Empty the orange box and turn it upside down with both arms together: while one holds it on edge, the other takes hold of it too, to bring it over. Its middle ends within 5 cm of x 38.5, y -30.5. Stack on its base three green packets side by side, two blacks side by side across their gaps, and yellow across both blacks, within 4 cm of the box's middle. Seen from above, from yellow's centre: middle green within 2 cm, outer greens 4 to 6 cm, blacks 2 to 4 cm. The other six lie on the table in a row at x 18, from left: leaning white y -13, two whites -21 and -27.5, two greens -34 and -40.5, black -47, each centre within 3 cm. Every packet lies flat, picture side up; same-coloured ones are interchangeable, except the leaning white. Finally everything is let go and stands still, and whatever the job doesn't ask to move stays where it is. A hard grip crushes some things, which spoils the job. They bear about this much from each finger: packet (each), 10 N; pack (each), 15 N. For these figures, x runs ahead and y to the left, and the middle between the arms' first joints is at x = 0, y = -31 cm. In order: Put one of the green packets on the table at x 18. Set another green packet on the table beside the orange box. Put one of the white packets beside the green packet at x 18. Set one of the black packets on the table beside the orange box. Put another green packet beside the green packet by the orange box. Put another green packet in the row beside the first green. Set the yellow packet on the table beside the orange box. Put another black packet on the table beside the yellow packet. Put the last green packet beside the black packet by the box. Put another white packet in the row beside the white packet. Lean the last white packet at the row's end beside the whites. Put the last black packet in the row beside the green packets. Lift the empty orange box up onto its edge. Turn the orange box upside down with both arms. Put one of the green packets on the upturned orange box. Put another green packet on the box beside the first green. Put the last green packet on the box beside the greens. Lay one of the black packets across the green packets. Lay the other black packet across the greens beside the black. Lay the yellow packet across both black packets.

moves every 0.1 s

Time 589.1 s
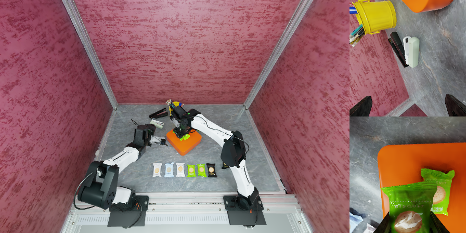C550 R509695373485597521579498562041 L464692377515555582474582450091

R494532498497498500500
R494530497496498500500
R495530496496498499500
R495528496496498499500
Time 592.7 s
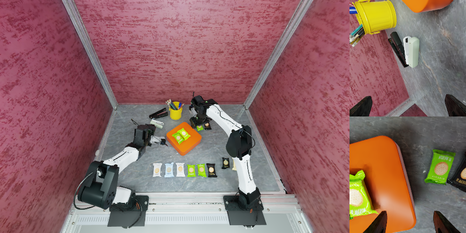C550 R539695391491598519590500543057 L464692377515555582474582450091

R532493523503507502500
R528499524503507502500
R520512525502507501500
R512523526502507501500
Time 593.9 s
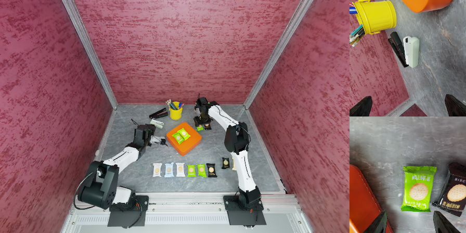C550 R547710403493598520595501532057 L464692377515555582474582450091

R506502513503506500500
R506503513503506500500
R507502512503505500500
R507500511503505500500
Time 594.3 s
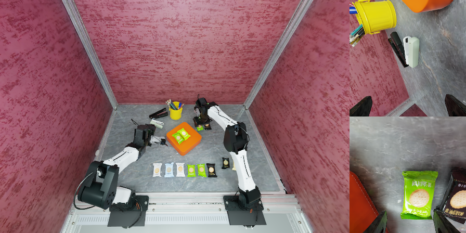C550 R547712405492598520595501531057 L464692377515555582474582450091

R508498510502505500500
R508497508502505500500
R507497508502504500500
R507496507502504500500
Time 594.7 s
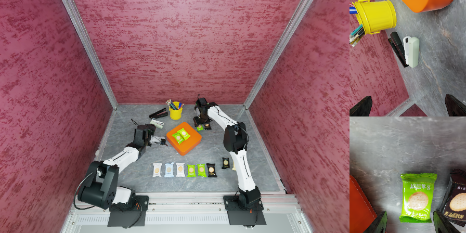C550 R547713406492598521595501530057 L464692377515555582474582450091

R507496506502504500500
R506496506502504500500
R504496505
R501496503
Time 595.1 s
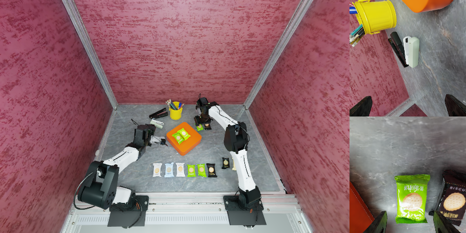C550 R549712407493597522596501527057 L464692377515555582474582450091

R500498501
hold
hold
hold
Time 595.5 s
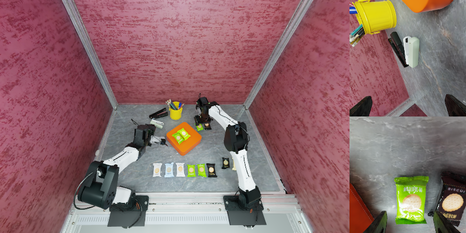C550 R549712408493597523597501526057 L464692377515555582474582450091

hold
R500508499499501499500
R501515499
R501520499499503499500
R501520498498503500500
R501519498
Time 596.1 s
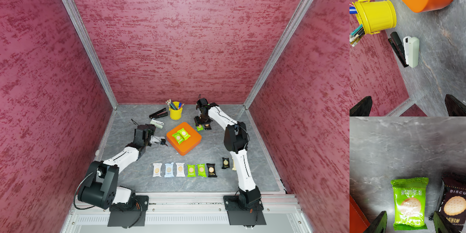C550 R549715408494597524597500524057 L464692377515555582474582450091

R500517499
R500518498
R500518498
R500519498
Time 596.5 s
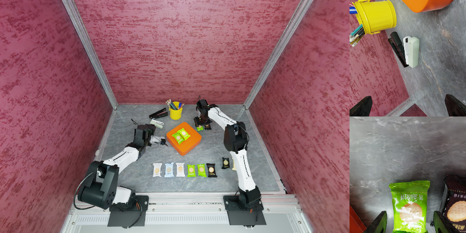C550 R549717408494597524597500523057 L464692377515555582474582450091

R500519497
R501517497
R501514497
R500511497
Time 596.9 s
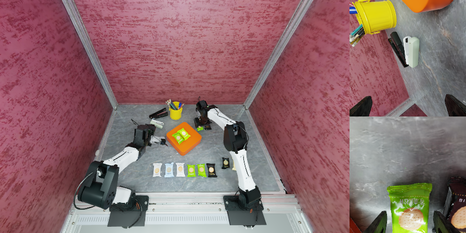C550 R549719408494597524597501523057 L464692377515555582474582450091

R500510496
R501510496
R501510496
R501509496
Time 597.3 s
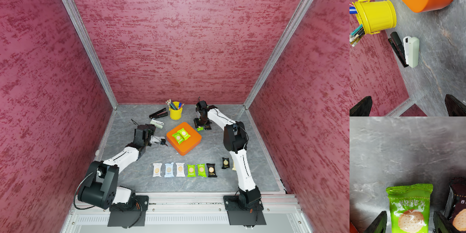C550 R549721408494597524597500523057 L464692377515555582474582450091

R500506497
R500502498
hold
R500500499500499500481
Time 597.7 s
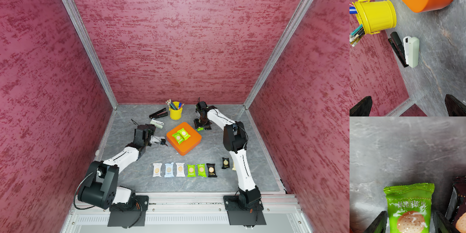C550 R549722408494597523597500523053 L464692377515555582474582450091

R500500499500499500481
R500500499500499500489
hold
hold
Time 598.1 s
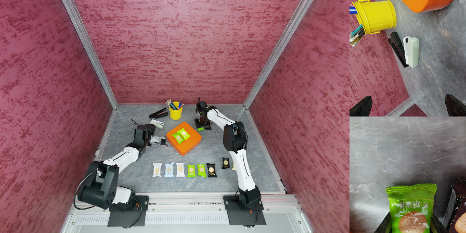C550 R549722408495597523597500523040 L464692377515555582474582450091

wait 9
R500488498
R500476498
R501455494
R502435493
R504421487
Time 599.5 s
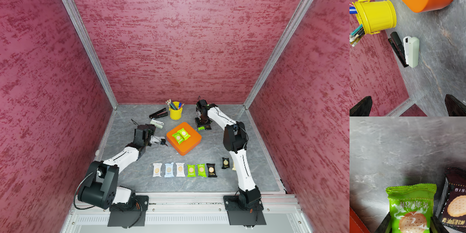C550 R550716406496598520597500523040 L464692377515555582474582450091

R506413479503500501500
R506427481504500501500
R503445489505500501500
R501465496504499501500
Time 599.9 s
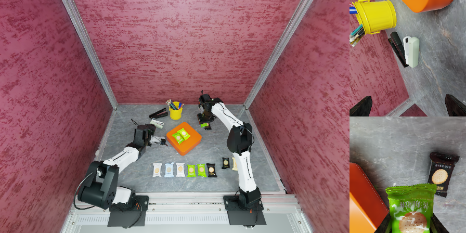C550 R551701401496598520597500523040 L464692377515555582474582450091

R500477499503499501500
R500478501504499501500
R499478503504500501500
R499479503505500501500
